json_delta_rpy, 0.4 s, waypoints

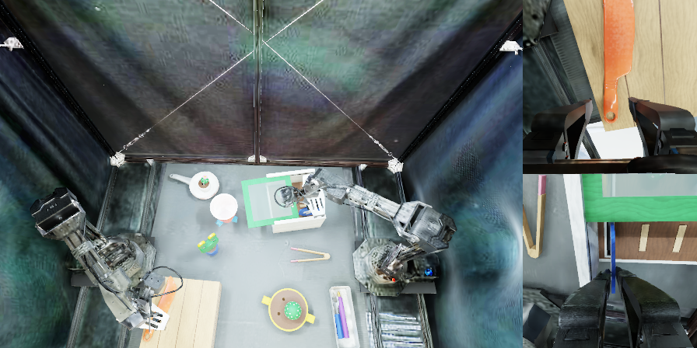R 183 -202 138, -7 -2 -100, 98 17 -7, 3. L -193 313 143, -1 1 -100, -29 -96 -1, 41. Camera -210 -10 1220, 43 -1 -90, 2 -100 2

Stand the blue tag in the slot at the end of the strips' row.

{"right": {"position": {"x": -4.0, "y": 1.1, "z": -14.9}, "rotation": {"roll": -1.0, "pitch": 0.6, "yaw": -0.5}, "grip": 0.00}, "left": {"position": {"x": -0.2, "y": -0.1, "z": 0.1}, "grip": 0.63}}
